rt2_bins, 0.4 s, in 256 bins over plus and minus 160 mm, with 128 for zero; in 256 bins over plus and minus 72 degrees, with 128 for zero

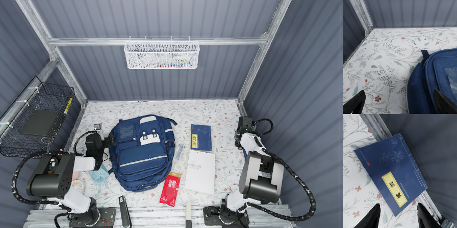R 314 -481 98, 21 -55 -81, -54 -76 37, 49. L 401 338 87, 89 20 -41, 17 -98 -11, 93. Camera -114 -67 903, 63 0 -78, -1 -100 -1

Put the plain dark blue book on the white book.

0 101 119 126 105 146 175 122 128 128 128 128 128 128 0
